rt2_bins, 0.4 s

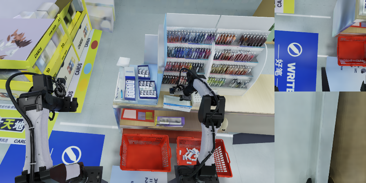R 481 -296 17, 10 20 -97, 99 -10 8, 16. L 277 350 297, 44 -1 -90, -2 -100 0, 92. Camera -94 16 955, 56 -1 -83, -1 -100 0

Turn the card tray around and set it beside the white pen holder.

0 128 128 128 128 128 128 213 128 128 128 128 128 128 0
